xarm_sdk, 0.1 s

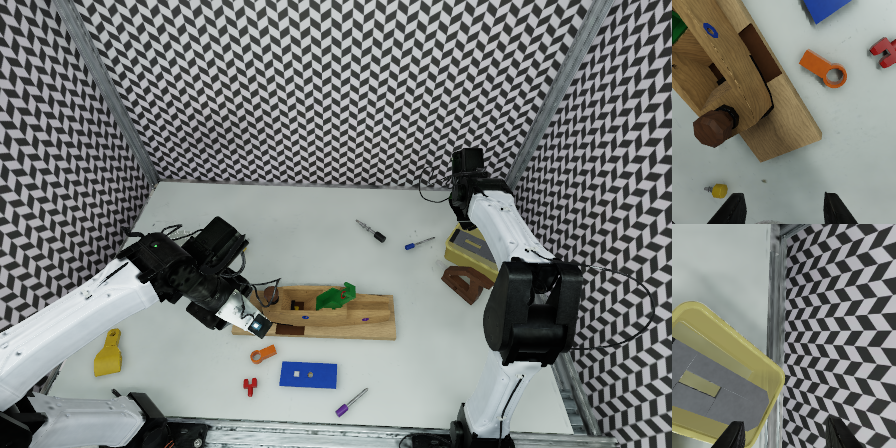R 467 -400 198, 44 -60 -67, 3 -73 68, 46. L 208 151 176, 21 -16 -97, -82 52 -26, 45. Camera -110 -51 817, 65 2 -76, 4 -100 1
right.set_servo_cartesian([466.7, -399.8, 197.9, 134.7, -17.7, 19.5])
right.set_gripper_position(415)
left.set_servo_cartesian([207.9, 151.4, 176.1, -164.9, -1.2, -122.7])
left.set_gripper_position(403)

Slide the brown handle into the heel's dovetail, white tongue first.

right.set_servo_cartesian([455.6, -395.1, 177.5, 145.9, -8.2, 25.1])
right.set_gripper_position(420)
left.set_servo_cartesian([207.8, 151.3, 176.2, -164.9, -1.3, -122.7])
left.set_gripper_position(401)
